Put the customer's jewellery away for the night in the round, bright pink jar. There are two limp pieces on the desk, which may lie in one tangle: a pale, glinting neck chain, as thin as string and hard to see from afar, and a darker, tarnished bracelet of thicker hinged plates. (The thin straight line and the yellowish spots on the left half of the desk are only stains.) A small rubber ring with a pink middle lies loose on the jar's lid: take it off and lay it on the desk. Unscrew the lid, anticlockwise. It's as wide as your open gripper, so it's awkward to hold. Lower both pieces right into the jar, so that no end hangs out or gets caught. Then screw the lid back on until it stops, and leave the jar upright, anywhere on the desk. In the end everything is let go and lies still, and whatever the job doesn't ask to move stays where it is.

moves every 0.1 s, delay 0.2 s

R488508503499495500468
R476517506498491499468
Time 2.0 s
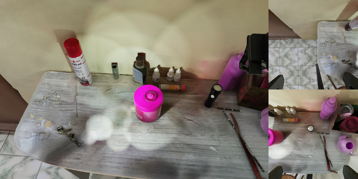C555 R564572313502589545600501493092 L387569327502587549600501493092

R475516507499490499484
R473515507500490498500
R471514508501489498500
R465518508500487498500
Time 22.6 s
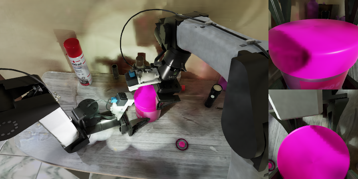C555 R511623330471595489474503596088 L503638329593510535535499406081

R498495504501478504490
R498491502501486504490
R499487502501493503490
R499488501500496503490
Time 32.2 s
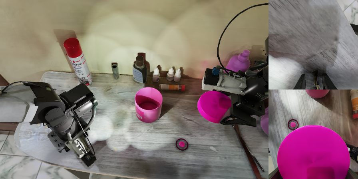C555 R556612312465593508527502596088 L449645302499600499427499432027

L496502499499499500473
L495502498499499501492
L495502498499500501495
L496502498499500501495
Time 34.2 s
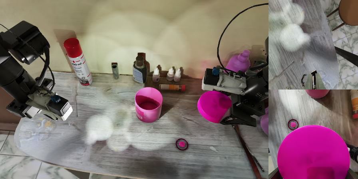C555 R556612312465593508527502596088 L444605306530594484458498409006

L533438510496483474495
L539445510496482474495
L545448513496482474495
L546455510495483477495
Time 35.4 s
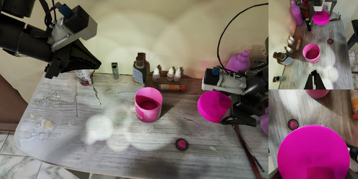C555 R556612312465593508527502596088 L478575322581559507504508400006

L541488507496489488495
L529496503494491493495
L529501505493490494495
L532497509496490492495
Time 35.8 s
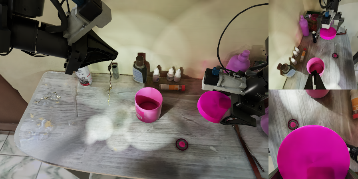C555 R556612312465593508527502596088 L488571324586548515513507401006

L535494508497490491495
L526499504495492494495
L521498504496492495495
L520495504497493495495
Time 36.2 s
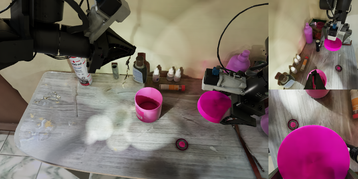C555 R556612312465593508527502596088 L498571328589541522522504403006

L520494503498494495495
L519493503499495495495
L517490502500496495495
L513488500500497495495
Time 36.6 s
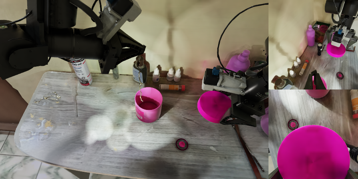C555 R556612312465593508527502596088 L503572330588538526528501404006

L513487500500498495495
L514485500501498495495
L515486500501498495495
L516484499501498495495
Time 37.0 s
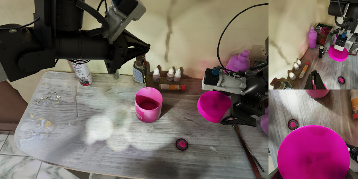C555 R556612312465593508527502596088 L505572331588537529532499405006

L513482499502498495495
L511480498502499495495
L509479498502499495495
L509479498502500495495
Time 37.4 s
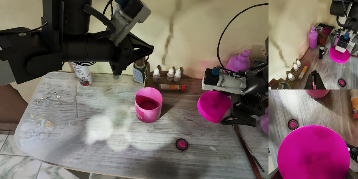C555 R556612312465593508527502596088 L507574331588537531534498406006

L509479497502500495495
L509480497502500495495
L506483497502500496495
L503490499
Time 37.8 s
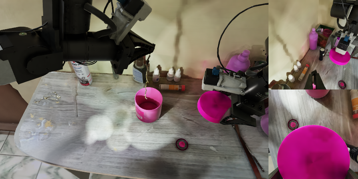C555 R556612312465593508527502596088 L508572331588535531534498406006

L501495500
L501498500
hold
hold
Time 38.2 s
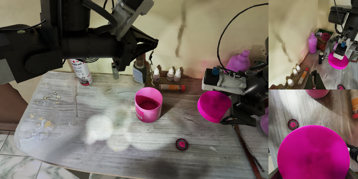C555 R556612312465593508527502596088 L509569331589532532534498406006

hold
hold
hold
hold
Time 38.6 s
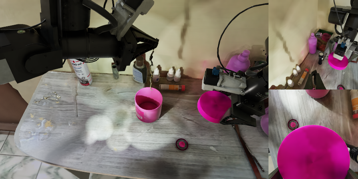C555 R556612312465593508527502596088 L509569331589532532534498406006

hold
hold
hold
hold
